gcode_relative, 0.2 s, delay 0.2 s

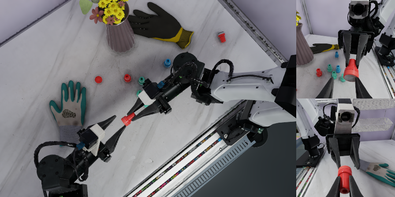R 223 -13 186, 2 100 -6, 100 -2 -5, 17. L 230 39 180, 14 -98 -13, -99 -15 6, 37. Camera 151 -5 773, 14 -11 -98, -61 -79 0

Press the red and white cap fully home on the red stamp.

T1 G91 G1 X22.7 Y-19.1 Z-18.7 A-9.1 B-1.7 C-5.8 S2.4
T2 G91 G1 X8.7 Y-14.9 Z-13.4 A12.0 B1.0 C1.8 S38.0
